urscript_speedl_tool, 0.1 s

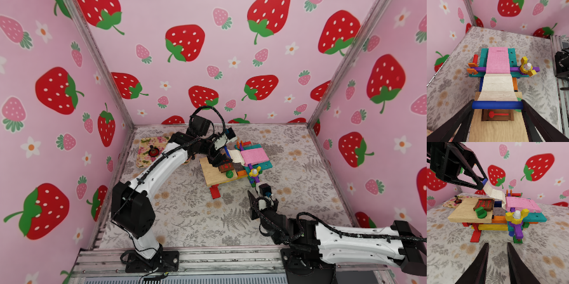R 155 690 308, -30 26 92, 95 0 31, 32. L 55 638 456, 73 65 22, 28 0 -96, 75. Camera 893, 0 78 63, 100 0 0

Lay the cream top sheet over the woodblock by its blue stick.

speedl(in_tool([0.000, 0.000, 0.000, 0.00, 0.00, 0.00]), a=5) # right
rq_move(168) # right
speedl(in_tool([-0.101, 0.004, -0.023, 0.00, -0.04, 0.00]), a=5) # left
rq_move(71) # left
